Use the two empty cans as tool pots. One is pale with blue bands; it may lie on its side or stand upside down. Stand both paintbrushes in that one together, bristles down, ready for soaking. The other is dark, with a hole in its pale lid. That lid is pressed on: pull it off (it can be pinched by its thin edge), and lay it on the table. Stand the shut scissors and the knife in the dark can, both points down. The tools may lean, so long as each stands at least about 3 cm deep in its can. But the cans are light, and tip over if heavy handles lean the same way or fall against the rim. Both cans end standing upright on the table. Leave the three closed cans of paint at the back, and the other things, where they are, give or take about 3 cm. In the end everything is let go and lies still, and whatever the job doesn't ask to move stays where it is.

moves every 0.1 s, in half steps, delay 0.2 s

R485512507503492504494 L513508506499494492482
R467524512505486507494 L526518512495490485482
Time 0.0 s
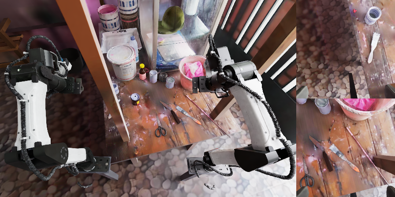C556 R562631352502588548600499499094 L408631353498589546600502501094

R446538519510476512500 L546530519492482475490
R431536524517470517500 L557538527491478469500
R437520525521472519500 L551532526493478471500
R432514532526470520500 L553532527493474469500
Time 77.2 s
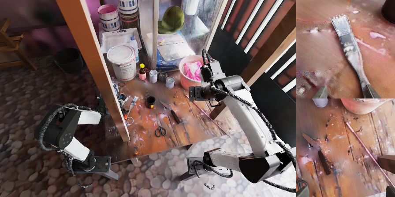C556 R562646352502588548600498498093 L461699366549566557576500435047

hold
hold
hold
hold
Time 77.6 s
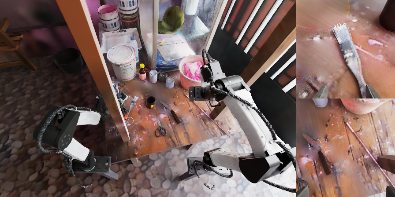C556 R562646352502588548600498498093 L461697367550564558576500435047

L505500495
L512498490498498500500
L516498487498492500500
L516500487498488502500
L514504487498486502500
L507504495501484504500
L506504497501480504500
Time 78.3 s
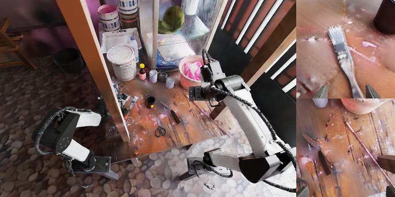C556 R562646352502588548600498498093 L464697364549565559578499437047

L506502499503476504500
L502500502503480504500
L497500505503484504500
L491498508503488504500
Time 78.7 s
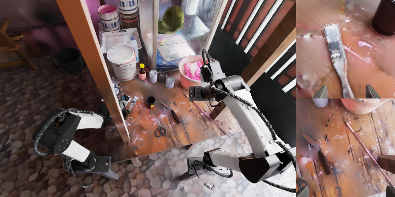C556 R562646352502588548600498498093 L466698363544565561582499442047

L493498507503492504500
L497498505503494504500
L499498504503496504500
hold
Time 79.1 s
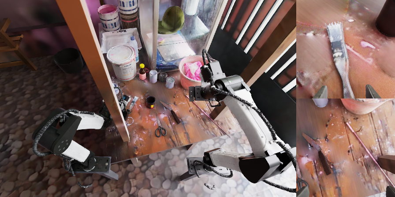C556 R562646352502588548600498498093 L465698363542565563583499445047

hold
L498498502
hold
hold
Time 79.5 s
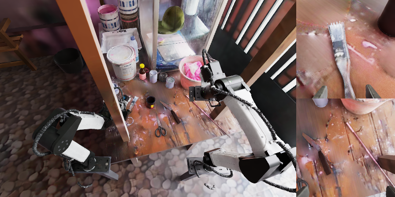C556 R562646352502588548600498498093 L465698363541566564584500446047

hold
L502502502
L502506502
L505514503
L504520501500500500500
L504526499
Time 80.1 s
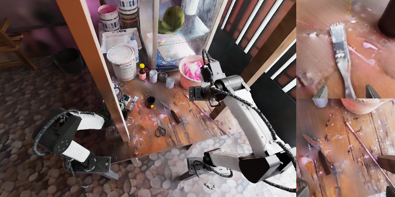C556 R562646352502588548600498498093 L465697364541564565584501446047

L499536496
L499542494494500501500
L499542492494500501500
L499540494494500501500
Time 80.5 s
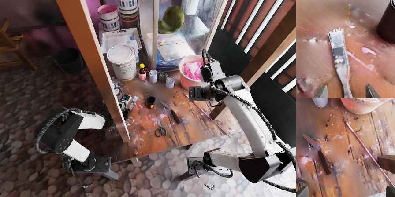C556 R562646352502588548600498498093 L467698365542562566584501446047

L499536494494500503500
L499530494494500503500
L497530492494500503500
L497528492492500503495
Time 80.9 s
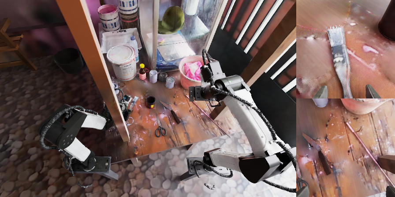C556 R562646352502588548600498498093 L467699365542562566584501445047

L494530491492500503495
L494530491490500504489
L494530489490500504489
L494526491492498503489
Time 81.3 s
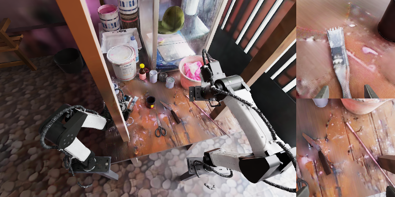C556 R562646352502588548600498498093 L467700365542562566584501445037

L495518493494498503489
L497510496498498500489
L500504498500500500489
L500504498498500500489
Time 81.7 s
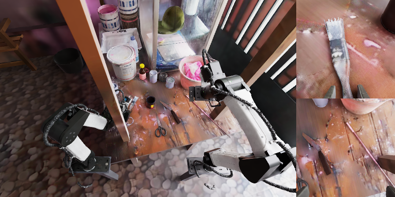C556 R562646352502588548600498498093 L466702365541564565584501446023

L500504498498500500490
L501504496498500500492
L501504496498502500494
L501504496498502500495
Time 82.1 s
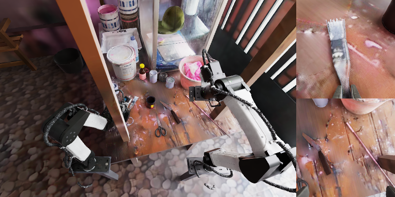C556 R562646352502588548600498498093 L466702365541564565585501447007

L500504498498502500495
L499504496498502500495
L500504498498502500495
L499504496498502502505
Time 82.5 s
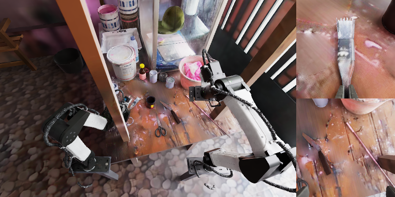C556 R562646352502588548600498498093 L466702365541564565585501447006

L499504496
L500504498
L500504498
L500502498
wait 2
L500502498
L500504498
L500504498
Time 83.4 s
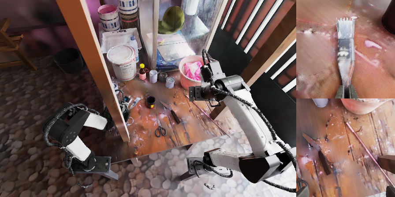C556 R562646352502588548600498498093 L466702365541564565584501446006

hold
hold
hold
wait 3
L500488498
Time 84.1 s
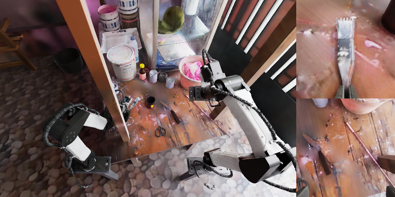C556 R562646352502588548600498498093 L466702365541564565584501446006

L500472498
L497456509501500506500
L497442517504502513500
L497440539510504525500
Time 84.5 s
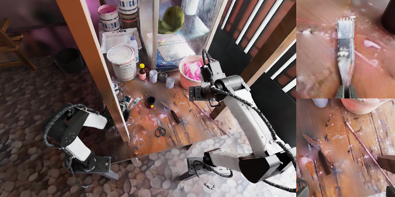C556 R562646352502588548600498498093 L466701364540566563584501445006

L494438560516508534500
L490438575521508541500
L485442580522510547500
L482456574519512552500
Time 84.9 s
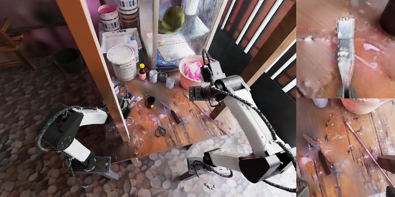C556 R562646352502588548600498498093 L468695370534572560578513439006

L477464569515512554500
L473462566514512557500
L471456566516514556500
L470452564513514555500
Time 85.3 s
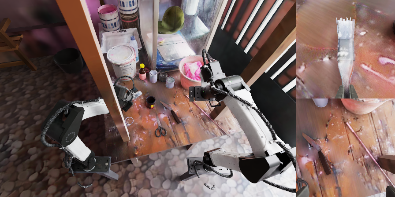C556 R562646352502588548600498498093 L467691379522578559566533432006

L468454560511516555500
L465452559509516555500
L463452555509516555500
L460452551507516556500
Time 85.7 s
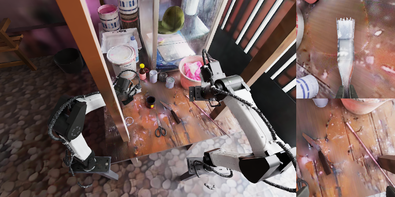C556 R562646352502588548600498498093 L466687386509581557547547425006

L458450550505516556500
L455448548503516556500
L455448544503518556500
L454448540501518555500
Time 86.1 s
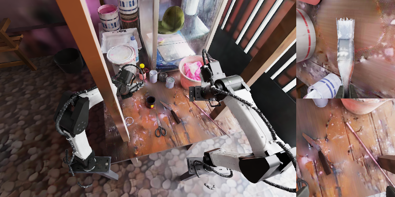C556 R562646352502588548600498498093 L463682391496583556525555420006

L453448536499518555500
L453446534497518555500
L450446531497518555500
L450446527495520556500
